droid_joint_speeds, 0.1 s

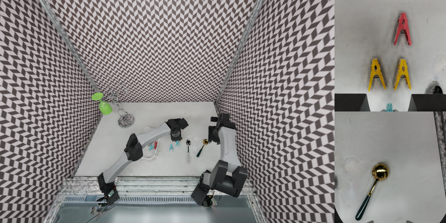R joints -68 77 66 -62 -1 -9, 229 -386 136, 29 -8 -95, -18 -98 3, 48. L joints -3 147 140 -67 -10 -57, 287 -148 45, 29 -13 -95, 1 -99 14, 12. Camera -113 -88 881, 64 2 -77, 0 -100 -2

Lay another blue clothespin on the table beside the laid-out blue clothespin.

[0.00, 0.00, 0.00, 0.00, 0.00, 0.00, 0.36, 0.00, -0.03, -0.09, 0.03, 0.03, 0.03, 1.00]
